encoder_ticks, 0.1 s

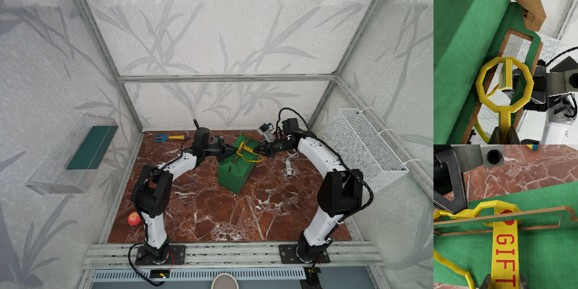R joints 6 103 89 -48 -51 -32, 400 -126 211, 20 81 -54, 83 -44 -35, 23. L joints -25 106 73 12 55 -89, 390 -29 223, 14 -97 -21, 32 -16 93, 9. Camera -133 63 882, 65 0 -76, -1 -100 -1
2117,3220,3056,1507,1464,1687,23,1761,3260,2880,2182,2673,1037,9

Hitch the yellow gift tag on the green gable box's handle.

2116,3218,3056,1502,1474,1684,13,1780,3260,2882,2189,2642,1034,0
